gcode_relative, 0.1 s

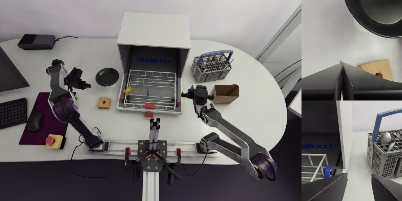R 300 -231 192, 92 -7 -38, -7 -100 0, 29. L 330 404 126, 29 -21 -93, -27 -95 13, 0. Camera -188 14 920, 48 0 -88, 2 -100 1

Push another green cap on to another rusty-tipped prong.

T1 G91 G1 X0.0 Y0.0 Z0.0 A0.0 B0.0 C0.0 S30.3
T2 G91 G1 X-0.5 Y10.9 Z-5.8 A1.3 B3.6 C1.4 S23.0
